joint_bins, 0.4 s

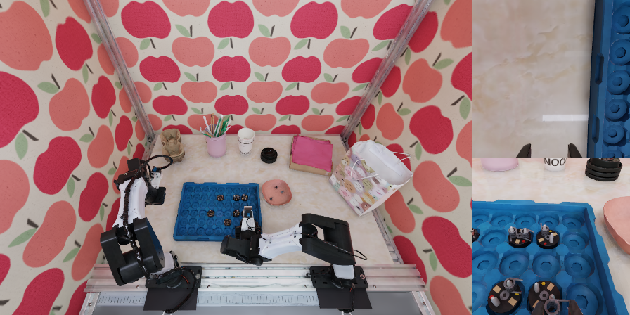R joints 80 115 57 -10 66 65, 218 28 49, 93 -2 -37, -1 -100 3, 16. L joints 23 80 59 -58 6 22, 258 395 113, 24 0 -97, -2 -100 0, 26. Camera -128 80 875, 63 0 -78, 0 -100 0

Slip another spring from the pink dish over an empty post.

123 129 127 139 126 118 26 128 128 128 128 128 128 72
